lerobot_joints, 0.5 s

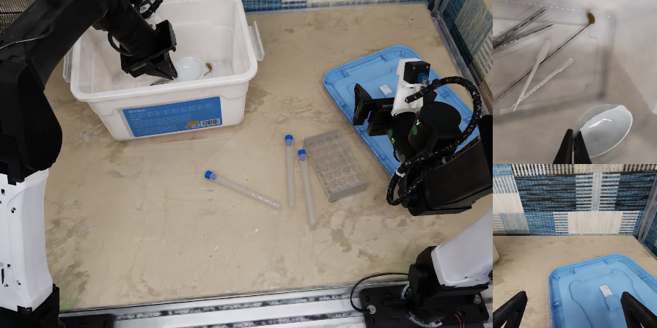R joints -2 88 12 70 -4 2, 368 -305 126, 99 4 -12, 3 -100 -3, 94. L joints -19 127 122 -70 19 -27, 441 89 132, 9 -38 -92, 8 -92 39, 3. Camera -119 -1 714, 51 -5 -86, -9 -100 0
{"right_j1.pos": -1.9, "right_j2.pos": 88.0, "right_j3.pos": 11.7, "right_j4.pos": 70.5, "right_j5.pos": -4.0, "right_j6.pos": 1.5, "right_grip.pos": 100, "left_j1.pos": -19.1, "left_j2.pos": 127.3, "left_j3.pos": 122.4, "left_j4.pos": -70.5, "left_j5.pos": 18.7, "left_j6.pos": -27.4, "left_grip.pos": 4}

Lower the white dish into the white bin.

{"right_j1.pos": -1.9, "right_j2.pos": 88.0, "right_j3.pos": 11.7, "right_j4.pos": 70.5, "right_j5.pos": -4.0, "right_j6.pos": 1.5, "right_grip.pos": 100, "left_j1.pos": -21.9, "left_j2.pos": 135.4, "left_j3.pos": 119.3, "left_j4.pos": -62.3, "left_j5.pos": 17.0, "left_j6.pos": -31.0, "left_grip.pos": 0}
